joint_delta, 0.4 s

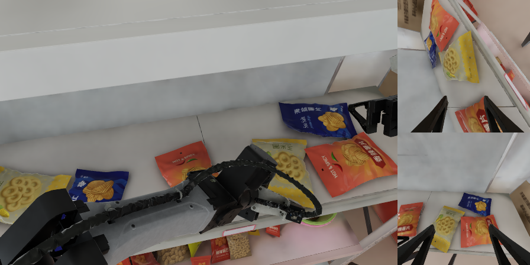R joints -35 64 67 -43 -37 -27, 308 -319 291, 84 16 -52, 18 -98 0, 93. L joints -56 86 50 -11 -3 70, 233 -95 110, 43 -53 -73, -66 36 -66, 62. Camera -63 69 682, 64 -5 -76, -8 -100 0

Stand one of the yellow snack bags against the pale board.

L457603562566446562493
